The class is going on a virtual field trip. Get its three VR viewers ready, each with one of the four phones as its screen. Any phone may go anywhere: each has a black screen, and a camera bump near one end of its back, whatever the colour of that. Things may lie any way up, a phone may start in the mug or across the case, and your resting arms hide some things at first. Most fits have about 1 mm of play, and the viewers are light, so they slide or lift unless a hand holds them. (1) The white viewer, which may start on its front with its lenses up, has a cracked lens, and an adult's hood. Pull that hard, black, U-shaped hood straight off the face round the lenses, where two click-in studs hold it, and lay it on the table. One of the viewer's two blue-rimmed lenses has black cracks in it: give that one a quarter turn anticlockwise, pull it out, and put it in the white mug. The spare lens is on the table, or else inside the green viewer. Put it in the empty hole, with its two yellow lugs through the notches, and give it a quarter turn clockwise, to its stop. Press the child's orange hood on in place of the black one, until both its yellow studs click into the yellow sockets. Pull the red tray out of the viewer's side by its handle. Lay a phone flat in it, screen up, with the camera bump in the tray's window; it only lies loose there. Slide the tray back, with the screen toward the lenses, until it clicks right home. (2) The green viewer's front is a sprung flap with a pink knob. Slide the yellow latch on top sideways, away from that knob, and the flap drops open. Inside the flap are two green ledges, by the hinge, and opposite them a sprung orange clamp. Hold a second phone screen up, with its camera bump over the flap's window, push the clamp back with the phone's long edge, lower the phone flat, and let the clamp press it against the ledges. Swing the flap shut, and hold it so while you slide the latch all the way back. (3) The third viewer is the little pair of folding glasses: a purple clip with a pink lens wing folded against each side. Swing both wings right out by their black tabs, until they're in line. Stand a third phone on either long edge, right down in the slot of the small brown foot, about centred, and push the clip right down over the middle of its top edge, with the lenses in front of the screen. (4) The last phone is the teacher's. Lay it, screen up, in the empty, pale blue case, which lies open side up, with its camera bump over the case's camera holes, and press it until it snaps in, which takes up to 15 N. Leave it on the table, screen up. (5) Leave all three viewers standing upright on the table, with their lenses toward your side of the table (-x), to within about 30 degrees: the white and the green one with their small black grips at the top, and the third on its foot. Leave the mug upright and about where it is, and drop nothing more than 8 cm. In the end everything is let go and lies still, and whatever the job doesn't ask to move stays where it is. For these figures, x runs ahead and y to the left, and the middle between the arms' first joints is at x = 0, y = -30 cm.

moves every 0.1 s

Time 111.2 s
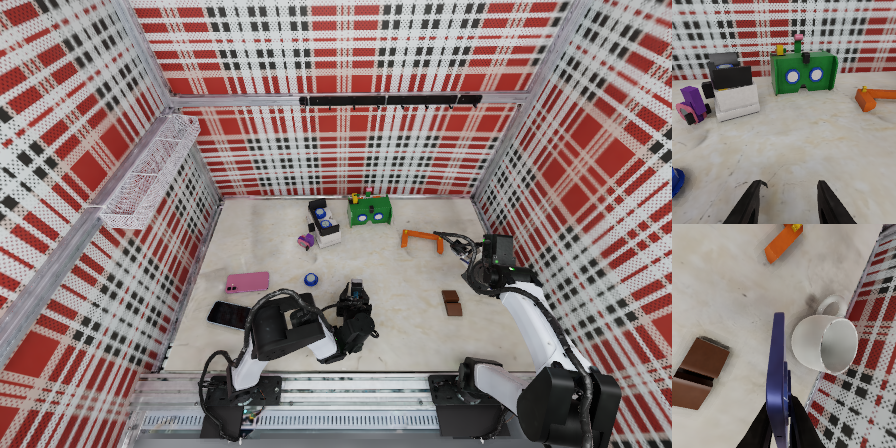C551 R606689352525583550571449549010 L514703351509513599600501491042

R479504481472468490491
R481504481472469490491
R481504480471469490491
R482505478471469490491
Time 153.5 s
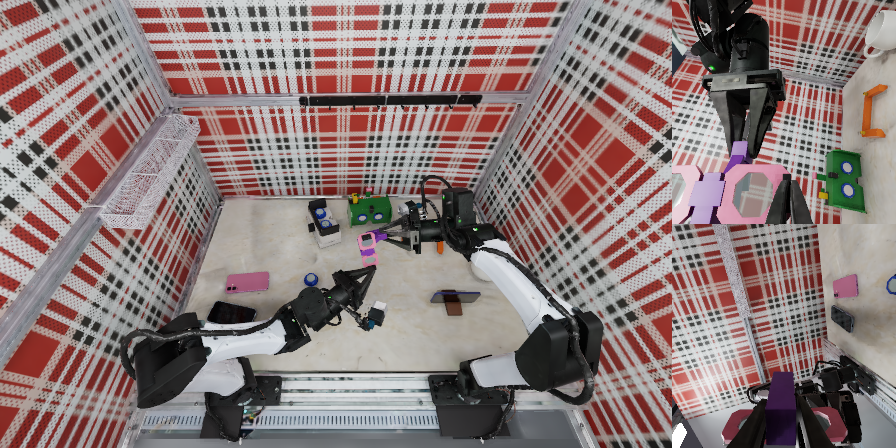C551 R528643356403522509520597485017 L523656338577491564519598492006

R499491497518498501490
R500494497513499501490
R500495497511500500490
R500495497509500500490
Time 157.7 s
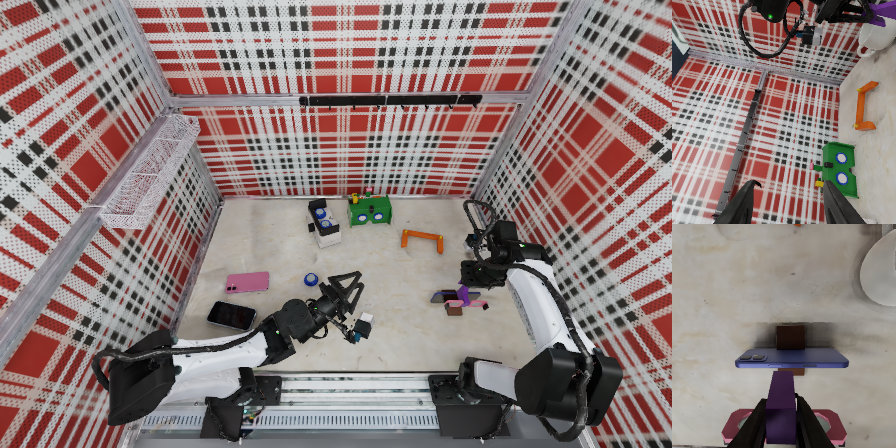C551 R595686344498596527600502500017 L515657332577491564519598491050

R505510492497500496490
R505507492497500496490
R504507491497500496490
R504507490497499496490
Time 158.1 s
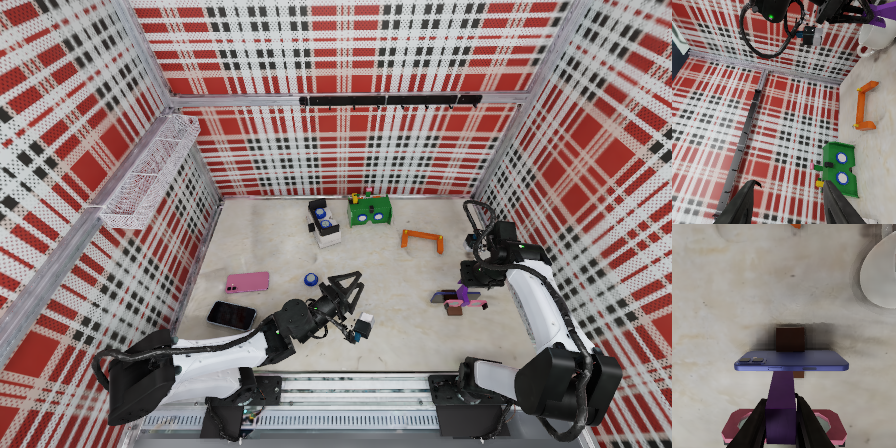C551 R595687344498596528600502500018 L515657332577491564519598491050

R504507490496500496490
R504506491496499497490
R503504494497500498490
R501504494
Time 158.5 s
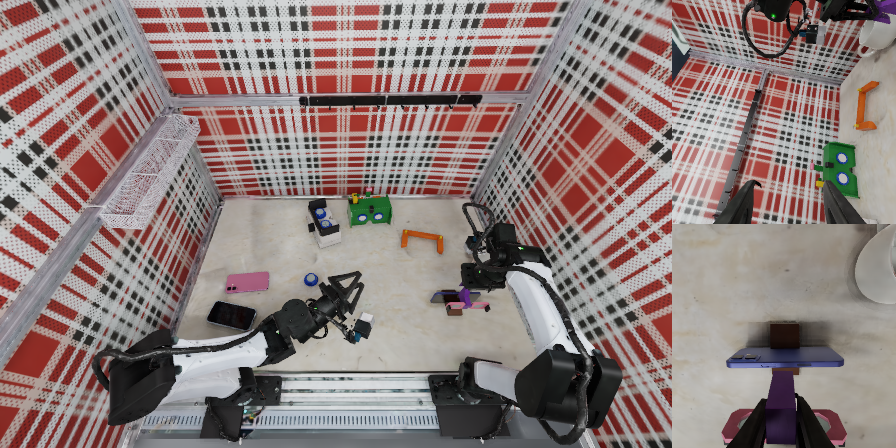C551 R596688343501596526600499500018 L515657332577491564519598492050

R500503495
R499501497
hold
hold
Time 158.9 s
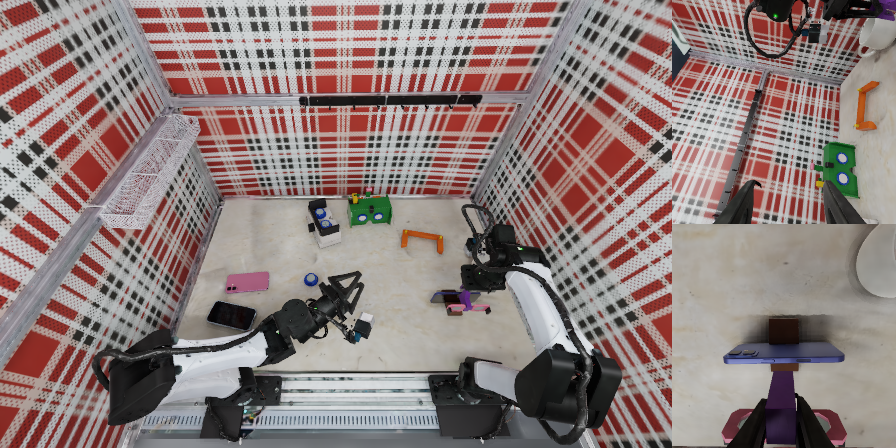C551 R597688342501597525600499500018 L515657332577491564519598492050

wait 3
R499505505501499501490
R499511510502498502490
R499518509501498501490
R499522508500498500490
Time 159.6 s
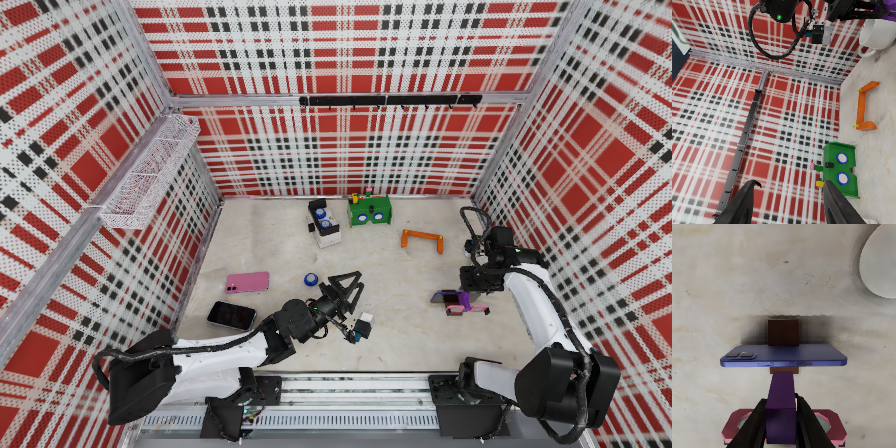C551 R597691342501597524600499501018 L515657332577491564519598492050

R499518508496499500490
R500511508493500500490
R500506512493500500490
R499500515495500500490
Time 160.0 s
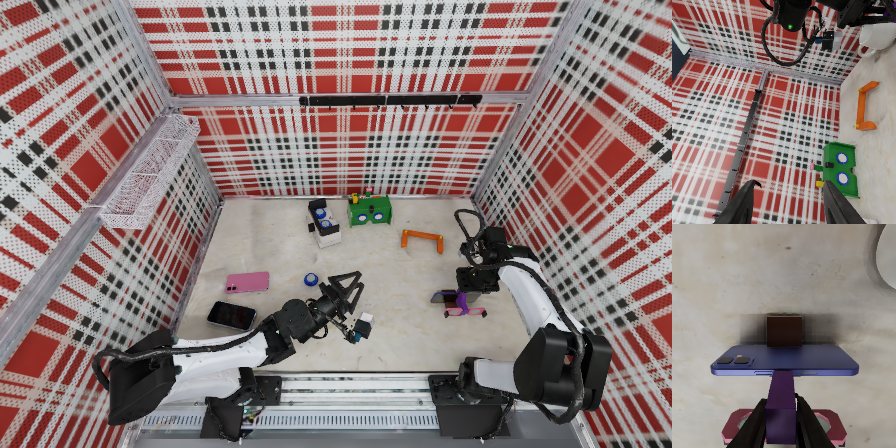C551 R596696343500599517600500502018 L515657332577491564519598492050

R500497515
R500498513
R500499508
R500499506
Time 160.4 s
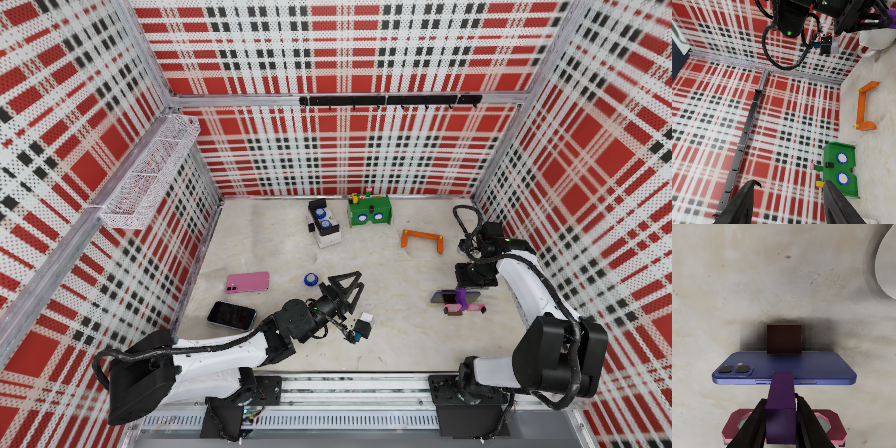C551 R596696346500599516600500502018 L515657332577491564519598492050

R500498506
R500498506
R500498505
R500499504
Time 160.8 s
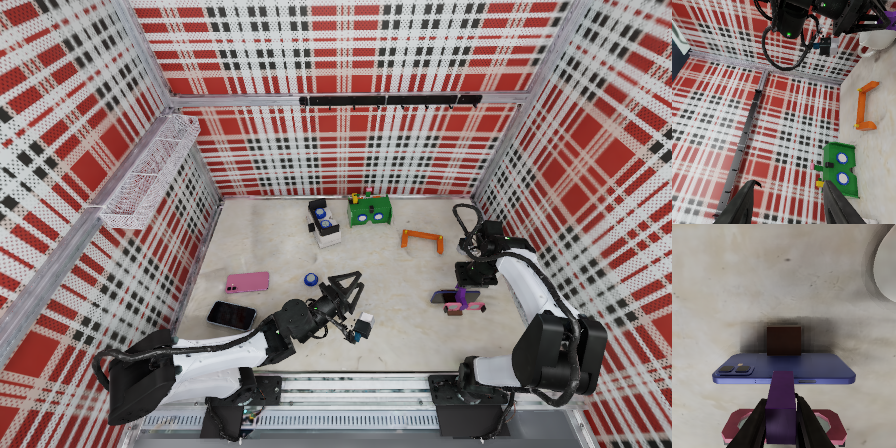C551 R597696346500599516600499501018 L515657332577491564519598492050

R499499502
R500500502
hold
hold
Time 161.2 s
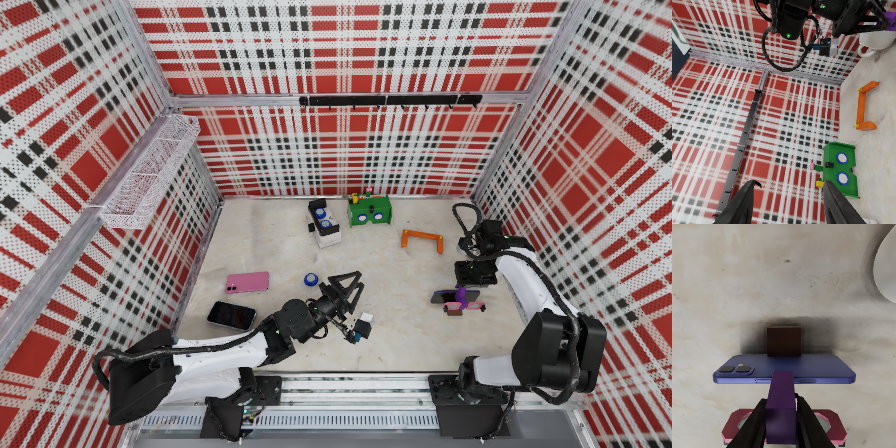C551 R596696347500599515600499501018 L515657332577491564519598492050

R500504502502499500490
R501508504503499500490
R501511504
R501514503
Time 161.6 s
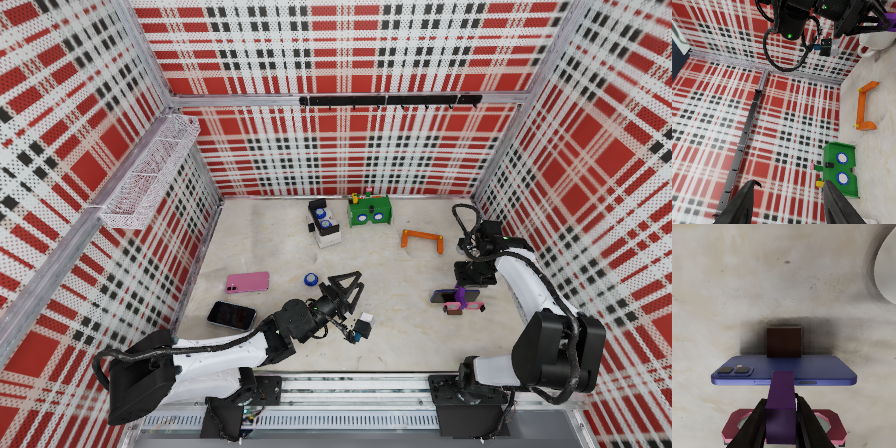C551 R596697347501599516600499501018 L515657332577491564519598492050

R501515501
R501516500
R500516499
R500516498501499500490
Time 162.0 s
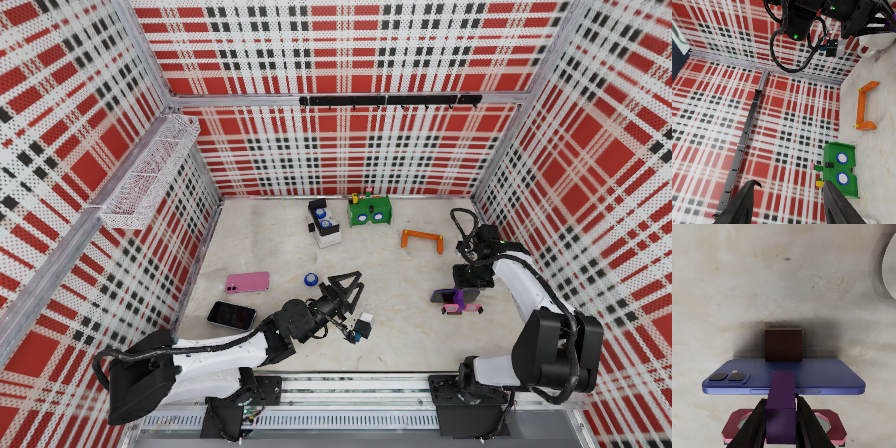C551 R596700347501599516600499501018 L515657332577491564519598492050

R499516492498499500490
R499518486495499501490
R499518485493500501490
R499518484492500501490
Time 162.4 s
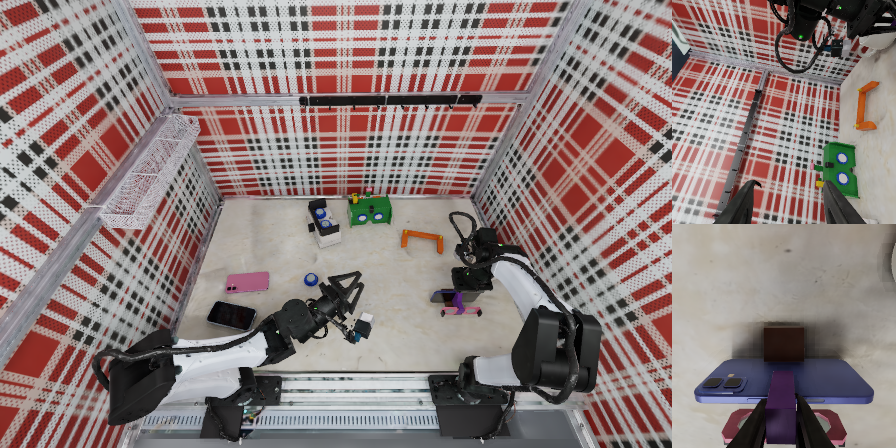C551 R596703346500599515600499501018 L515657332577491564519598492050

R499515486493499501490
R499513486494499501490
R500508493498499500490
R500504500502500500490
R500504500
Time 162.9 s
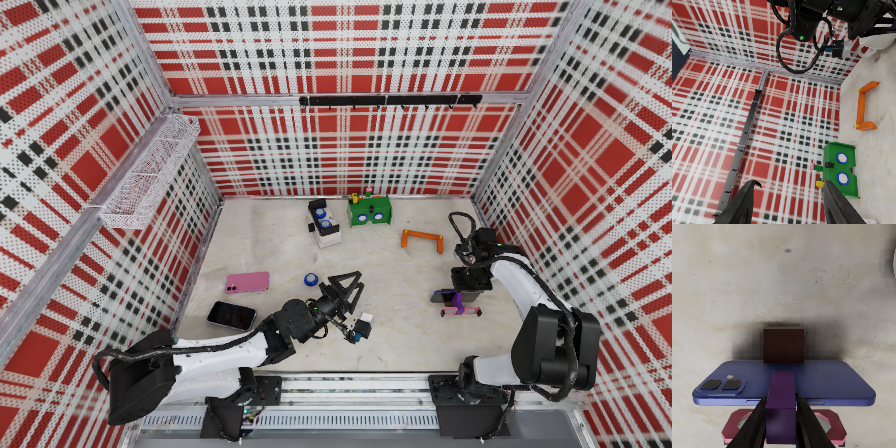C551 R596703346500599515600499501018 L515657332577491564519598492050

R500504499
R500504497
R500504497
R500504497
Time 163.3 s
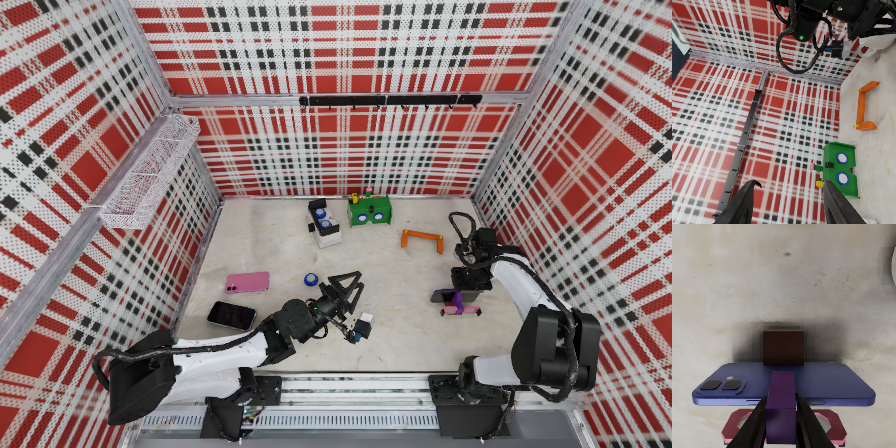C551 R596703347501599516600499501018 L515657332577491564519598492050

R500504497
R500504497
R500504498
R500504498
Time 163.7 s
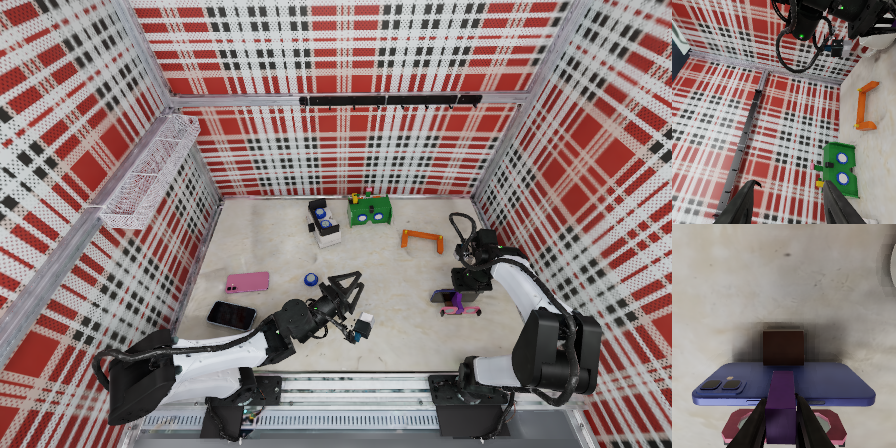C551 R596703346501599517600499501018 L515657332577491564519598492050

R499504498
R499502499
R500500501500500500490
R500500500500500500525
R500500500500500500525
R500500500500500500519
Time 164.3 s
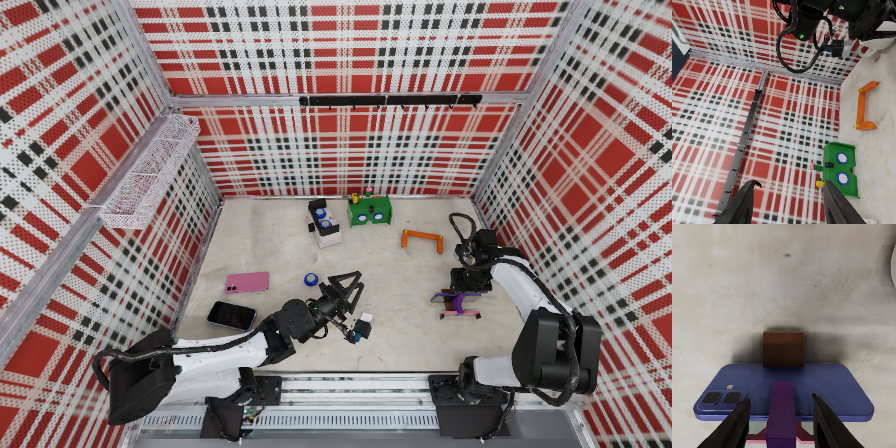C551 R596704346501598518600499501041 L515657332577491564519598492050

hold
hold
hold
R499489491496500501500 L498506506492507495490
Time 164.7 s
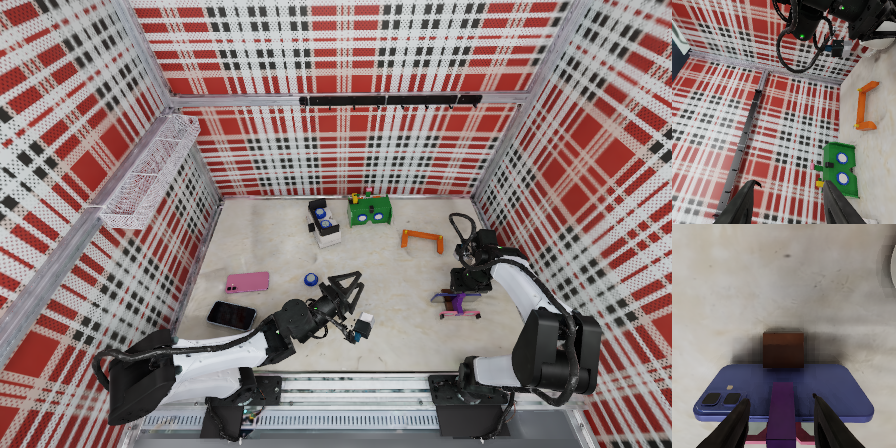C551 R596704346501598517600499501042 L515657332577491563519598491048

R498479483493500501500 L495512512485515490490
R498460485494500501500 L485522528477517487495
R499444492 L479527537473518486500
R500447500502500500500 L475531540471517485500
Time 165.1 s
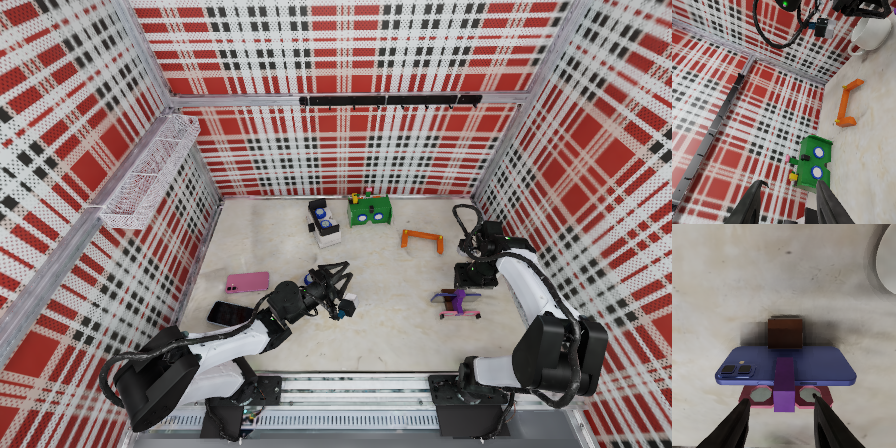C551 R596693346500599515600499501042 L507667346579498561527591469040

R500459503504500500500 L474534540471517485500
R500479498 L473535540470516485500
R499489497 L472533542470515485500
R500492498 L473526545471514484500
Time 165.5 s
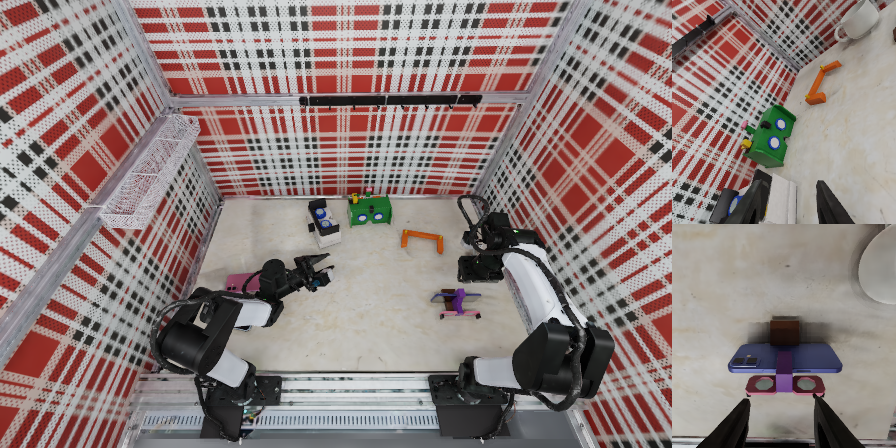C551 R596687346501599517600499501042 L494684364582510557535571439040

R500492499 L472527547470513484500
R500492500 L471530547469513484500
R500492501 L470534546468512484500
R501493501 L469537546466511485500
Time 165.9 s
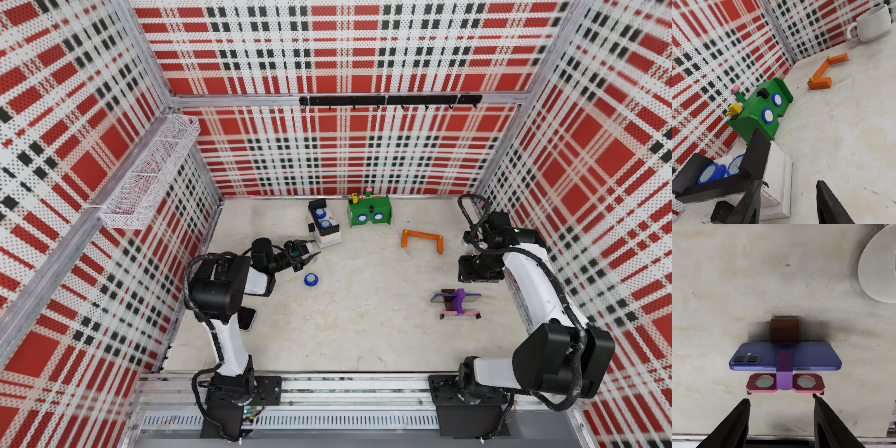C551 R596686346501599517600499501042 L482695384586512550540546421040

R501495500 L468541545464511485500
R501498500 L467541545463510485500
L465543545462510485500
L471540545466508486500
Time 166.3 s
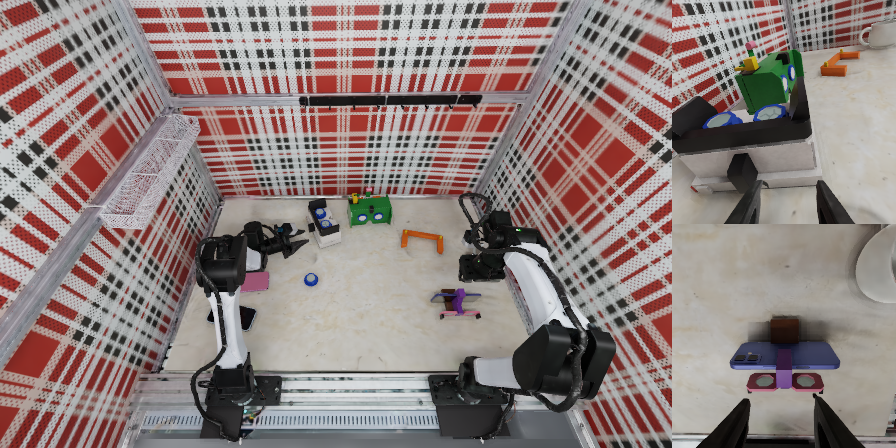C551 R596685346501599517600499501042 L470707404589513543540517410040

L476536545470506487500
L493523528480505491500
L506511513489504495500
L509503499493504497500
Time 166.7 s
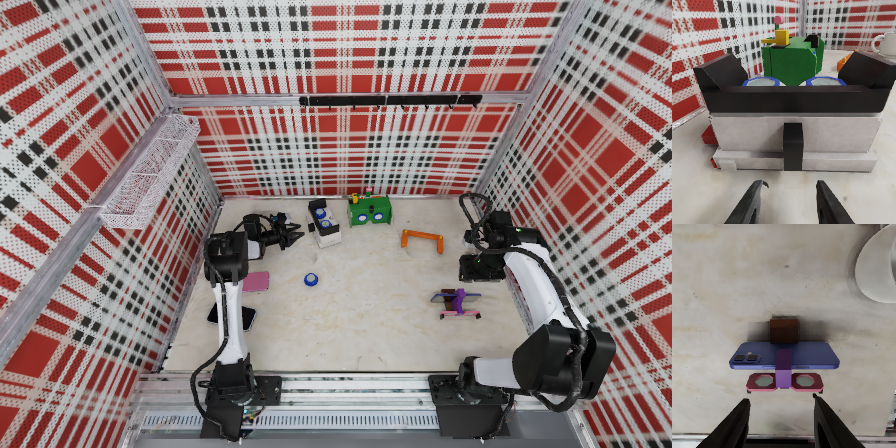C551 R597685346501599517600499501042 L466714415591513540540502409040

L505500498495504498500
L504500498496503498500
L502501498496503498500
L502501498496503498500
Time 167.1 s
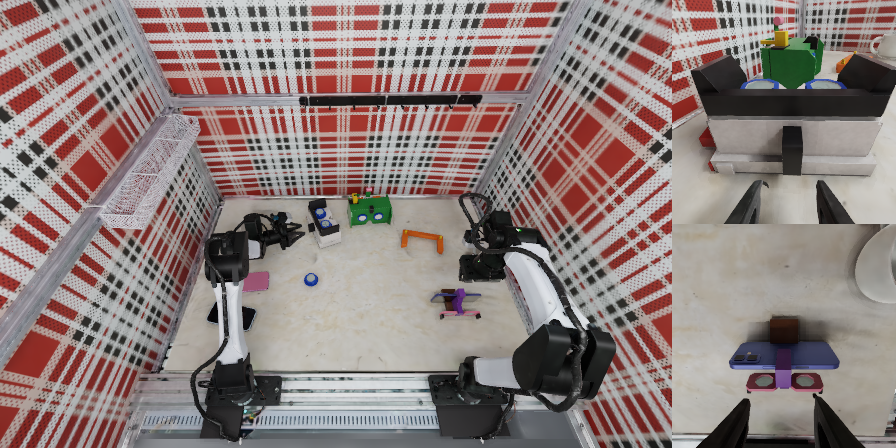C551 R597685346501599517600499501042 L467713415591513540540501408040

L502501498496503498500
L502502498496503498500
L502504497496502499500
L501505497497501499500
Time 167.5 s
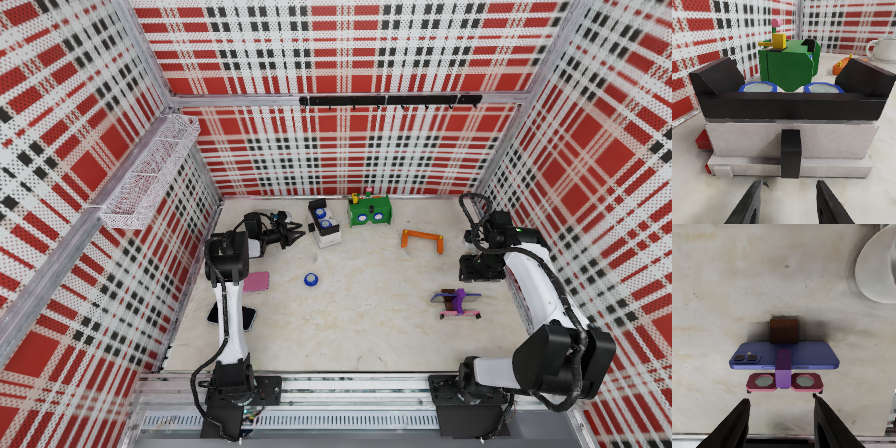C551 R597685346501599517600499501042 L467713415592513538538498408040

L501503498
L501502499
hold
hold
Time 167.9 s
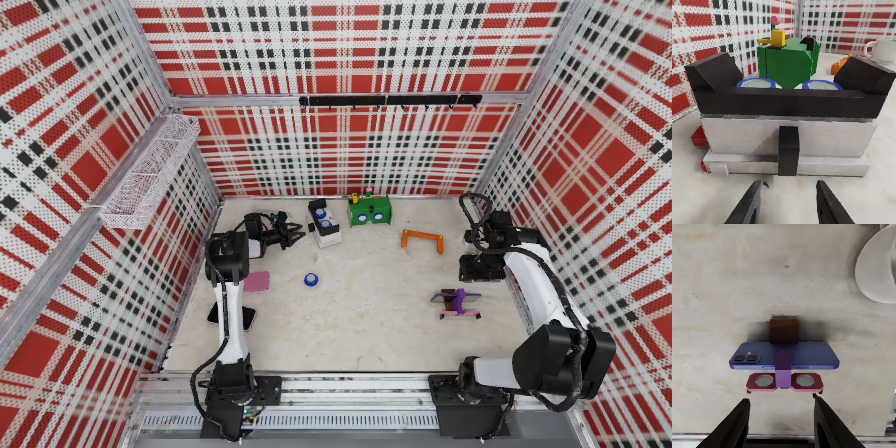C551 R597685346501599517600499501042 L468714415592513537538497407040

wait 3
L505502502500500501500
L509504504499499502500
L516504507500500503500
L519502510501499503500
L516499512503499503500
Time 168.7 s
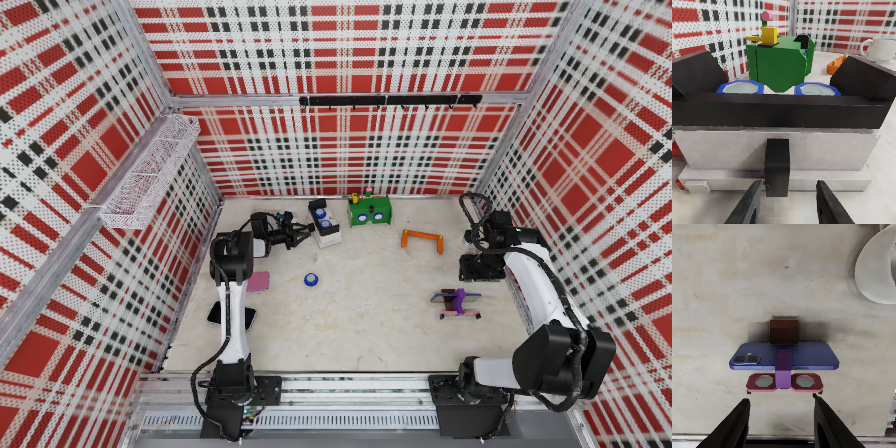C551 R597685346501598517600499501042 L474714415593514534535496406040

L511498511503498503500
L503498510503498502500
L498498508502497502500
L496499507502497502500
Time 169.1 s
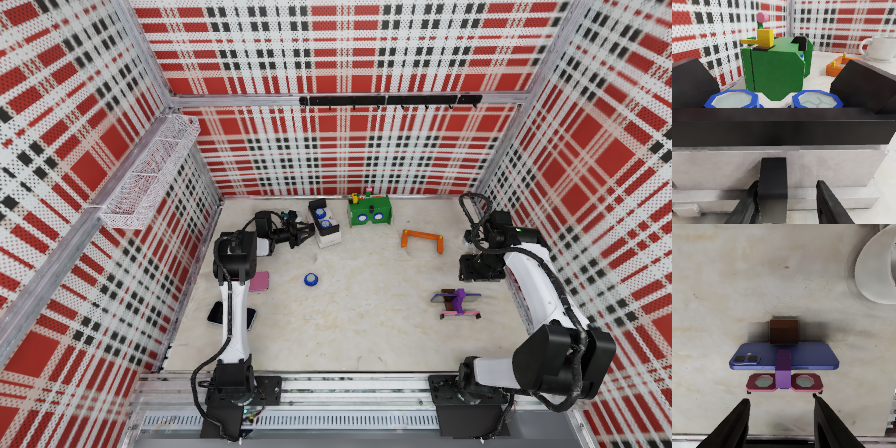C551 R597685346501598517600499501042 L476714416593514533534498406040

L496499507501497502500
L496500506501497502500
L496500506501497502500
L497499506502497501500
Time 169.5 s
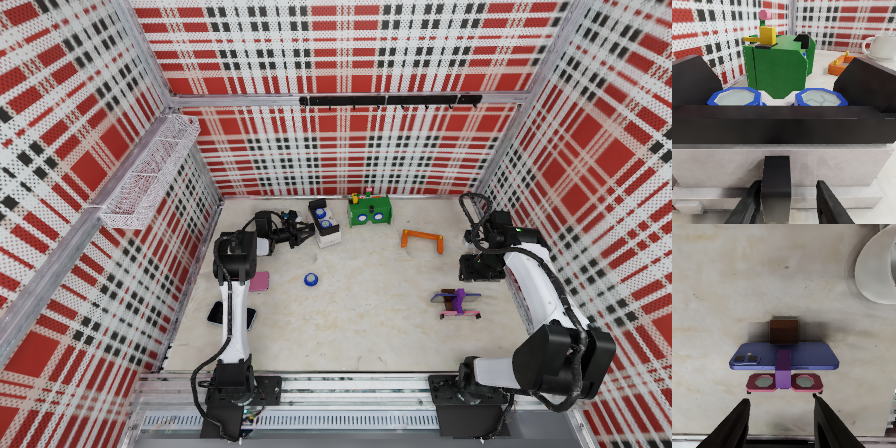C551 R597685346501598517600499501042 L476715416593515535535498406040

L497498504
L498498503
L499497502
L500497501
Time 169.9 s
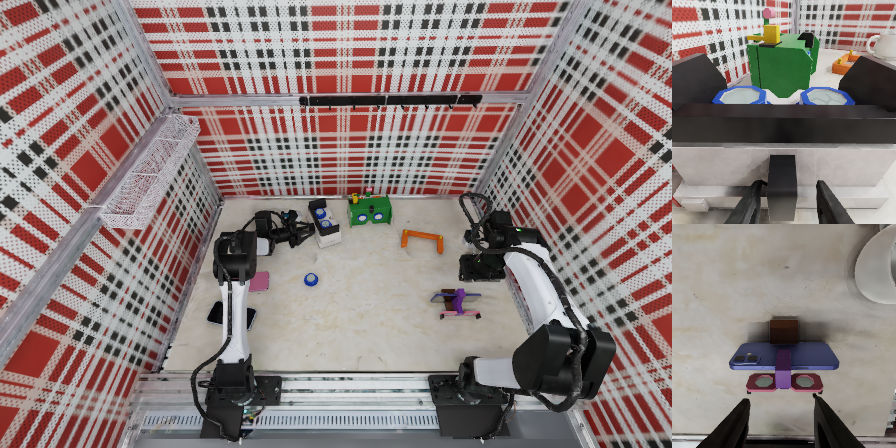C551 R597685346501598517600499501042 L476715417592515536537498407040

L500497501
L500498500
hold
hold
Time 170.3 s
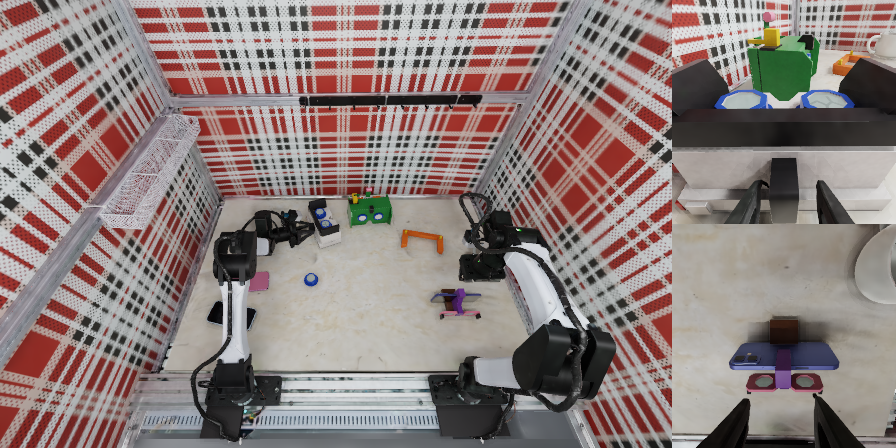C551 R597685346501598517600499501042 L476714417592515536537500407040

hold
hold
hold
L500501499499501500466
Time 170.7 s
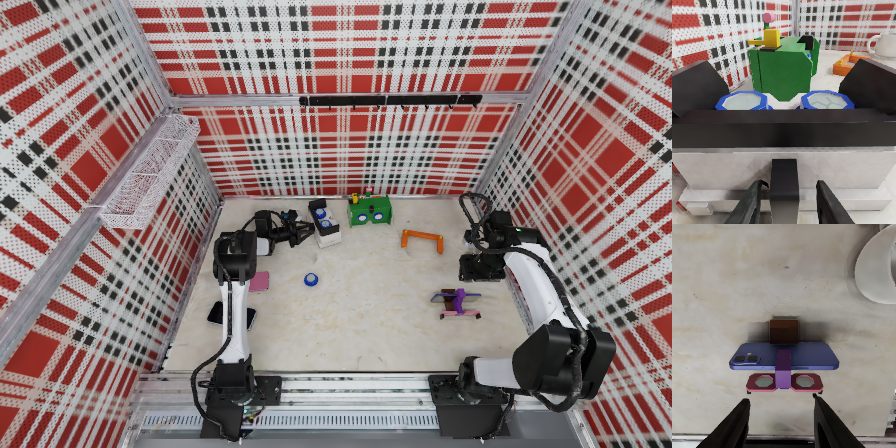C551 R597685346501598517600499501042 L476714417592514536537501407031

L500501499499501500466
L500501499499501500485
L501501499499501500492
L501501499500501500492
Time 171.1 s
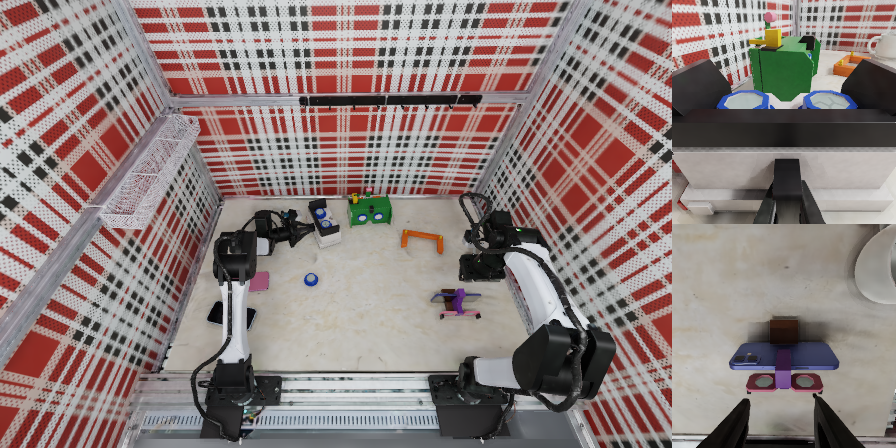C551 R597685346501598517600499501042 L476714417592515536537500407016

L501501499500501500492
L498489493
L495476487499502500490
L494460479
L494444473
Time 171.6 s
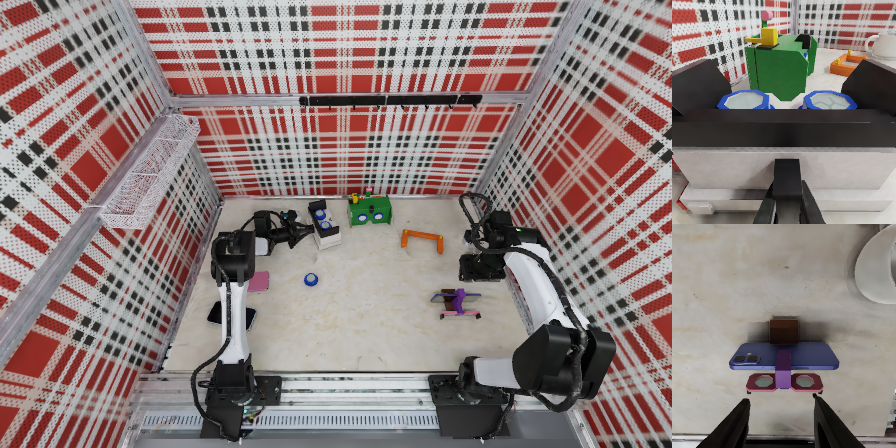C551 R597685346501598517600499501042 L475713414592517536537496407016

L499432467502504499490
L504421464507506498490
L518427453514511498490
L529435443519515498490
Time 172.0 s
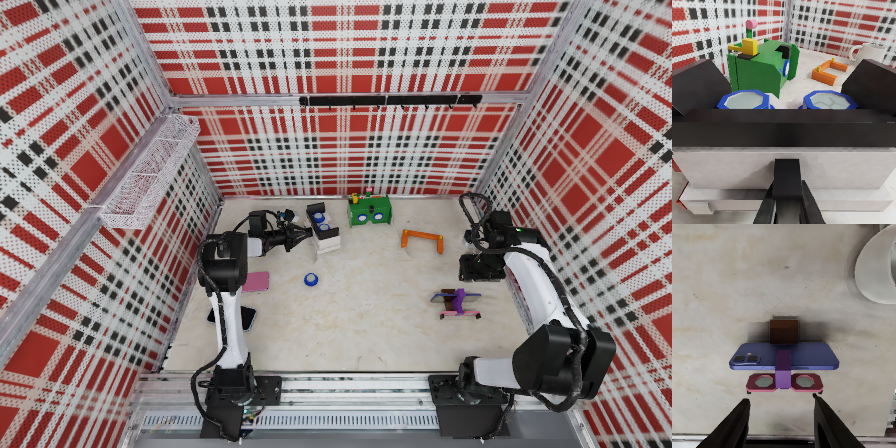C551 R597685346501598517600499501042 L475704403592521534536489407016

L537449433518519497490
L545458427516522496490
L546460425515522494490
L543459426515521493490
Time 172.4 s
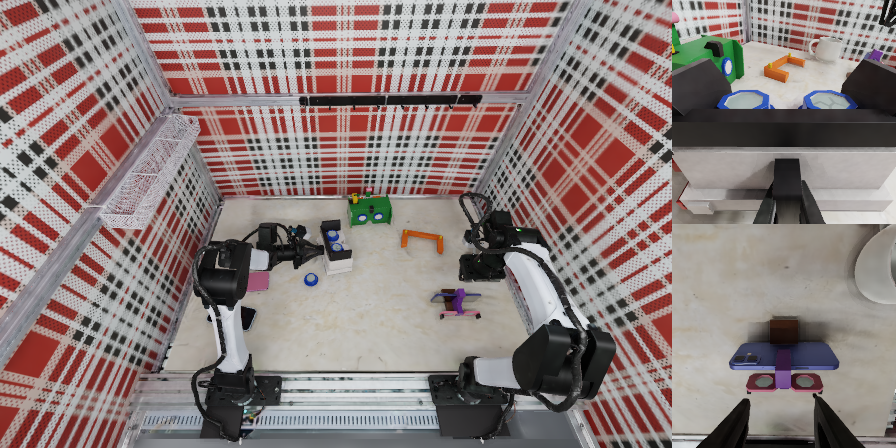C551 R597685346501598517600499501042 L488703380596522520523487403016

L541457429517520493490
L540456433518520492490
L541457433517520491490
L541460432516519490490
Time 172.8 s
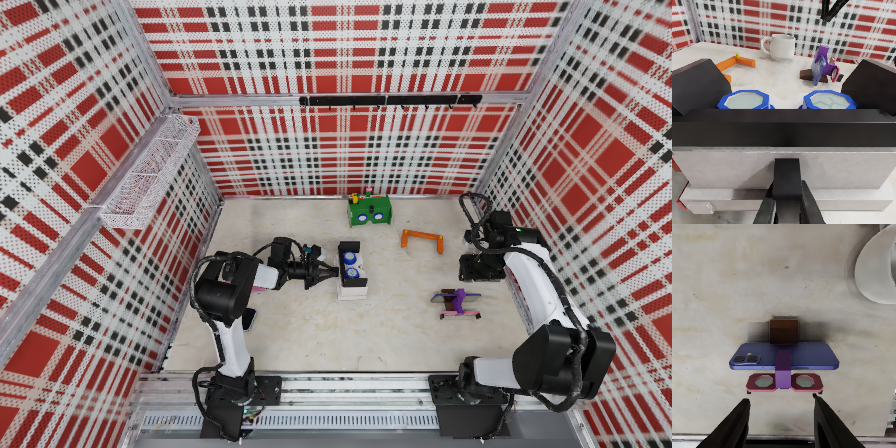C551 R597685346501598517600499501042 L501702358598521504506488401016

L540463431514519490490
L540464433514518490490
L539465435514517489490
L539467436514516488490
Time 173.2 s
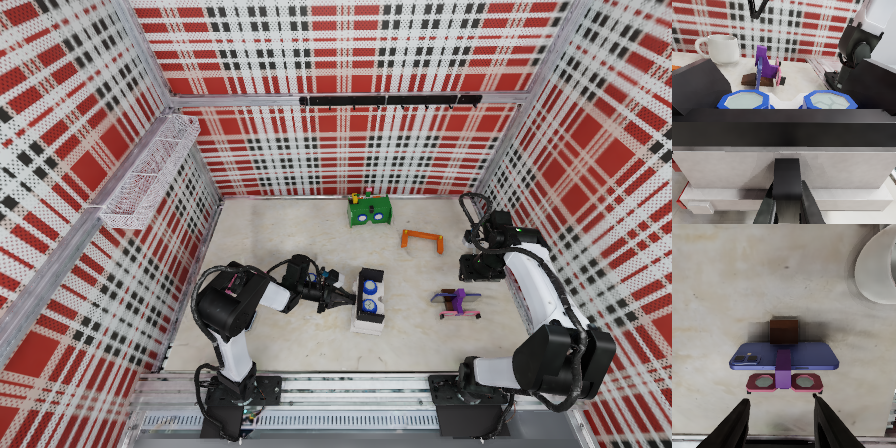C551 R597685346501598517600499501042 L514702334597519484486488402016

L529479452514512488490
L520489469514509488490
L510498489513504489490
L504507500510501491490
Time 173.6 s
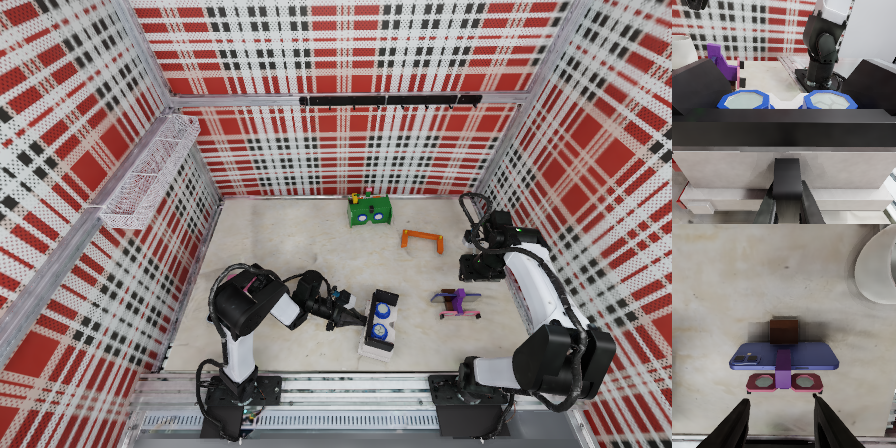C551 R597685346501598517600499501042 L520707322595518474476490404016

L502501501509501491490
L502493501509501491490
L502482501510501490490
L502481500509501491490
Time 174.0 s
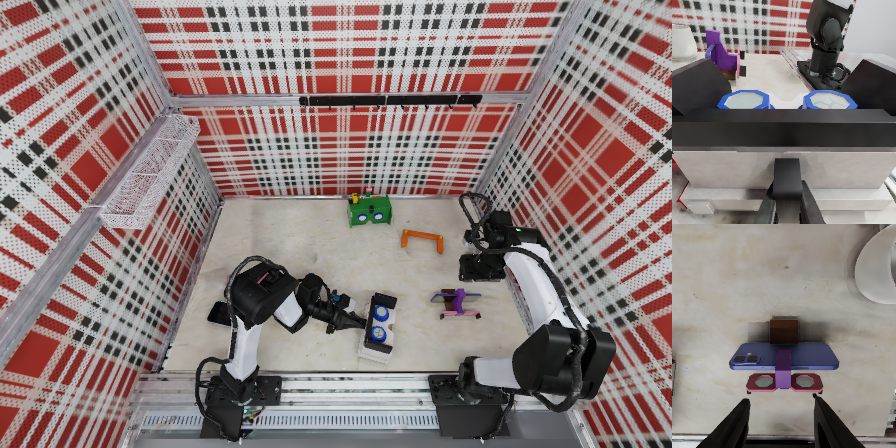C551 R597685346501598517600499501042 L520711322595518475476490403016

L501480500508501492490
L501480500508501492490
L501480500508501492490
L501480500508502492490
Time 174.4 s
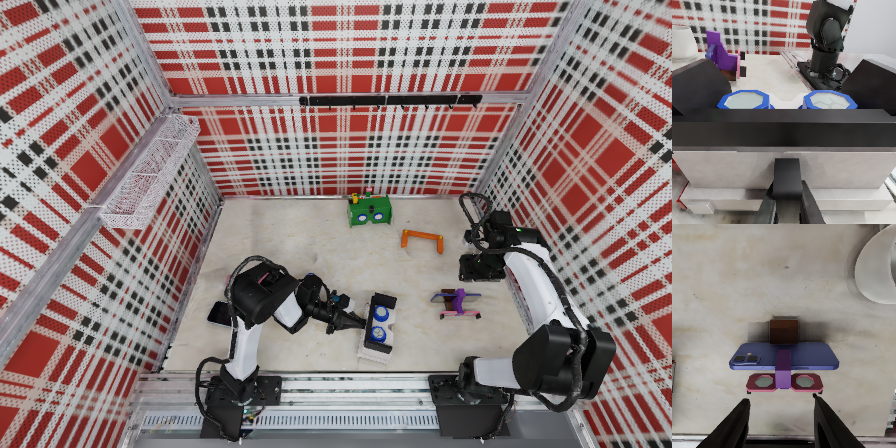C551 R597685346501598517600499501042 L520711322595517475476490403016

L502480501508502492490
L502481501508502493490
L502483500507502494490
L501485500506502495490
